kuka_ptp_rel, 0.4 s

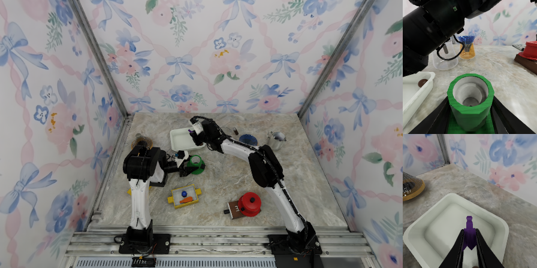R joints 38 145 115 1 -6 -4, 532 128 73, 61 61 -50, 71 -71 0, 20. L joints -5 128 39 74 69 16, 359 113 44, 25 -96 -9, -97 -25 0, 58. Camera -120 83 879, 63 0 -78, 0 -100 1

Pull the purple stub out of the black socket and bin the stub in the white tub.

R: PTP_REL {A1 0.05, A2 -0.01, A3 0.05, A4 -0.02, A5 0.00, A6 0.12}
R: GRIP(0.0)
L: GRIP(17.5)
